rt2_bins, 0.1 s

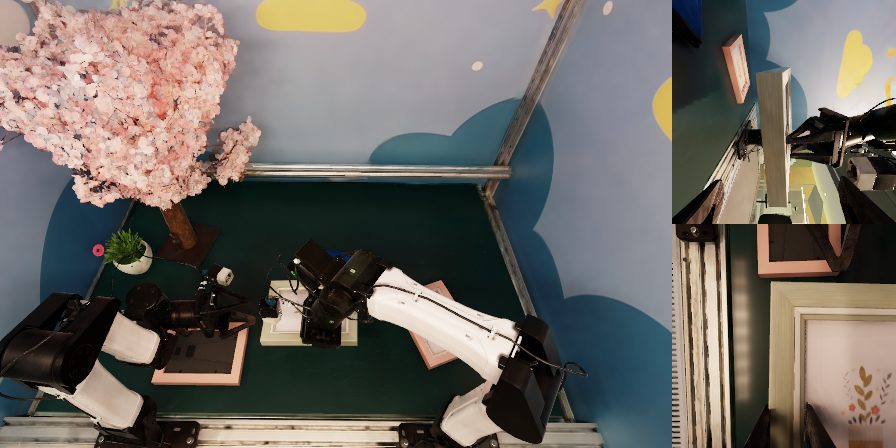R 159 -21 178, -1 39 -92, 100 -3 -3, 24. L 215 116 157, 6 -100 0, 1 0 100, 84. Camera -130 -75 868, 64 0 -77, 1 -100 0

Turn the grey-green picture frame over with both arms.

0 128 128 128 128 128 128 255 128 121 128 128 128 125 24
